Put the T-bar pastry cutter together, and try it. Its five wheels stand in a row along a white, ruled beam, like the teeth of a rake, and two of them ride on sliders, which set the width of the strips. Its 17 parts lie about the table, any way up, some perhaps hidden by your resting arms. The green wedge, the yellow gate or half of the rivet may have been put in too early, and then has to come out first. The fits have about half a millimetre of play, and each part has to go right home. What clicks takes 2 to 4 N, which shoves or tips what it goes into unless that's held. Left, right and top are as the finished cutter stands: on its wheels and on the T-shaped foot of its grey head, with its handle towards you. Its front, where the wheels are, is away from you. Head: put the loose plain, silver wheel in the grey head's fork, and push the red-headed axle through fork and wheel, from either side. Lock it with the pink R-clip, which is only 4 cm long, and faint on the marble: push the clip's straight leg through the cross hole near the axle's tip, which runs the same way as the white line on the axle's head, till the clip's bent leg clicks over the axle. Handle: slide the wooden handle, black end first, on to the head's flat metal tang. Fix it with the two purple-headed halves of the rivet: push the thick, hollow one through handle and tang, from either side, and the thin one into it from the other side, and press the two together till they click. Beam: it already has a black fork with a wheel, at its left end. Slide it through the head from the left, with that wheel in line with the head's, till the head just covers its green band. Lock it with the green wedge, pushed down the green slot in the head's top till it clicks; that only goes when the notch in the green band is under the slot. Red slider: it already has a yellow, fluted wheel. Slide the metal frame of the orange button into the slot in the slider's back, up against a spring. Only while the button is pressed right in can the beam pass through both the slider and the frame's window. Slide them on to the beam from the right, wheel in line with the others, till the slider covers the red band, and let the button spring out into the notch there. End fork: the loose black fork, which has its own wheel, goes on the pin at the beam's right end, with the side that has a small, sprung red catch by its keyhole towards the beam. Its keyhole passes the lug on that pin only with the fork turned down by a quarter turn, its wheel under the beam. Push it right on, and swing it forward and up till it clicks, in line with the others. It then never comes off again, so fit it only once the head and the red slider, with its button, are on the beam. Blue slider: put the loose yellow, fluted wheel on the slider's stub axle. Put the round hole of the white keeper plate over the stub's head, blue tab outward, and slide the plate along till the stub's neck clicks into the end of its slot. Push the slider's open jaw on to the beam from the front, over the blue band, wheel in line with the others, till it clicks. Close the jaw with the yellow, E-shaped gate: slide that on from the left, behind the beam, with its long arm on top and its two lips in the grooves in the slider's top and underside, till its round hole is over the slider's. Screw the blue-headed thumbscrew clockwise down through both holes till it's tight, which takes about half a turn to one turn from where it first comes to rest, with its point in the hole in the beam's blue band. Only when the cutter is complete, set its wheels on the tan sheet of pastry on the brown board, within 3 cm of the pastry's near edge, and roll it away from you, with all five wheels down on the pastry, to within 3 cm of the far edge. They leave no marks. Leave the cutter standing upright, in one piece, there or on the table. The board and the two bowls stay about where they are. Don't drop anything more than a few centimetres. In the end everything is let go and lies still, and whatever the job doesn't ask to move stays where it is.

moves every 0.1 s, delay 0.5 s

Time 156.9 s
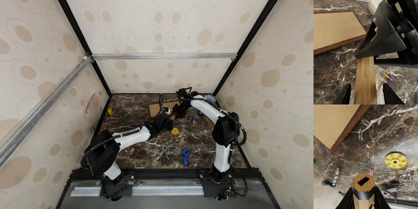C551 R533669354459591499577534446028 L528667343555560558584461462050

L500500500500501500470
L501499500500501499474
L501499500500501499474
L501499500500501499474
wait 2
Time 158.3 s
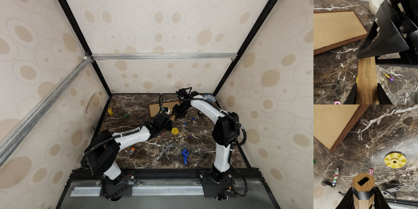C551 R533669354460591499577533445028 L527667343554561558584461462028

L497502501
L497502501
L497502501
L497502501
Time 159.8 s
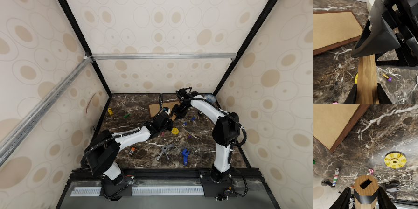C551 R533669354460591499577533445040 L528666343556560558583460461028

L499502499
L499502499
R503493500 L499502499
R506487500
R509481501
R510475501
R509480500
R509487500
R507492499
R506492500
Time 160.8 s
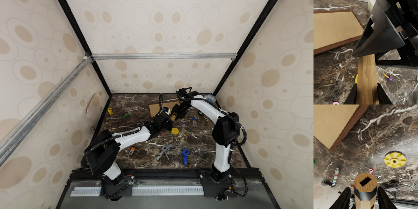C551 R533668354460591499577533446040 L528667343556560558583460461028

R505492501
R505492501
R505492502
R505492502
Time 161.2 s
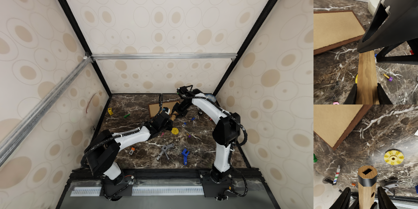C551 R534665354460592498577533446040 L528667343555560558583460461028

R505492502
R505492502
R504492502
R504492502
R502493501
R501495500
R501495500
R501495500
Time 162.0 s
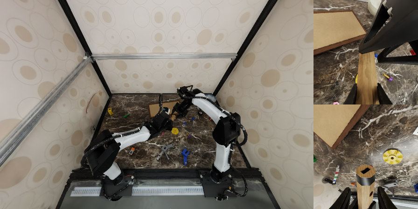C551 R535664354460592498577533446040 L528667343555560558583460461028

R501495500
R501495500
R501495500
R501495500
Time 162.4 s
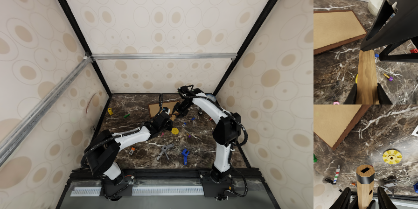C551 R535664354460592498577533446040 L528667343555560557583460461028

R501495500
R501495500
R500495500
R500496501
R500498501
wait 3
R499501498501496501517 L489498501500498500490
R498501496503492501517 L478497501500496500490
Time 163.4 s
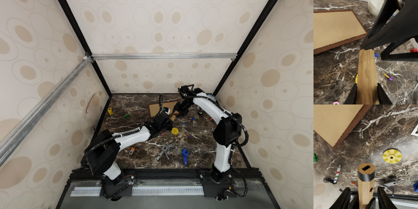C551 R536663354459591499577534446040 L528667343555560557583460461028

R497501493504487501509 L465493502500493500490
R496503490505483502500 L459486503502491499490
R496506489504483501500 L462484503502492498490
R495508487504482501500 L460487503502491498490
R495507488504481501500 L458491503501491499490
